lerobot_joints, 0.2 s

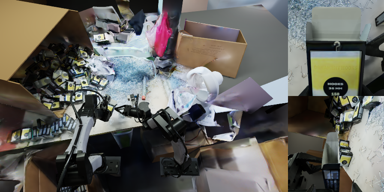R joints 38 119 47 66 -40 73, 312 154 124, 19 98 -7, 22 -11 -97, 41. L joints 6 71 49 -43 14 25, 287 220 126, 44 -20 -88, -38 -92 2, 56. Camera -92 -6 978, 51 0 -86, 2 -100 1
{"right_j1.pos": 38.0, "right_j2.pos": 118.7, "right_j3.pos": 46.7, "right_j4.pos": 66.2, "right_j5.pos": -40.3, "right_j6.pos": 72.7, "right_grip.pos": 45, "left_j1.pos": 5.9, "left_j2.pos": 70.7, "left_j3.pos": 49.2, "left_j4.pos": -43.4, "left_j5.pos": 14.3, "left_j6.pos": 25.3, "left_grip.pos": 61}

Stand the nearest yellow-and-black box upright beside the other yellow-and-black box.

{"right_j1.pos": 39.9, "right_j2.pos": 120.5, "right_j3.pos": 49.0, "right_j4.pos": 67.2, "right_j5.pos": -38.4, "right_j6.pos": 73.2, "right_grip.pos": 46, "left_j1.pos": 5.9, "left_j2.pos": 70.7, "left_j3.pos": 49.2, "left_j4.pos": -43.4, "left_j5.pos": 14.3, "left_j6.pos": 25.3, "left_grip.pos": 58}
